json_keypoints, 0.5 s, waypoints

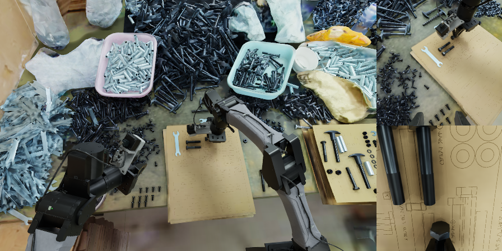R 439 -73 26, 2 16 -99, 100 -3 1, 9. L 268 175 268, 55 -49 -68, -66 -75 0, 34. Camera 46 48 870, 48 -3 -88, -8 -100 -1
{"right": {"points": [437.2, -92.3, 144.4, 424.9, -72.1, 25.9, 453.7, -73.1, 26.3]}, "left": {"points": [201.8, 234.1, 349.7, 250.0, 155.4, 268.5, 285.6, 195.5, 268.4]}}

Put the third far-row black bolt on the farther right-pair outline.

{"right": {"points": [432.6, -87.6, 149.9, 421.9, -65.2, 32.1, 441.9, -65.5, 32.0]}, "left": {"points": [201.8, 234.2, 349.6, 249.8, 155.3, 268.3, 285.7, 195.7, 268.3]}}
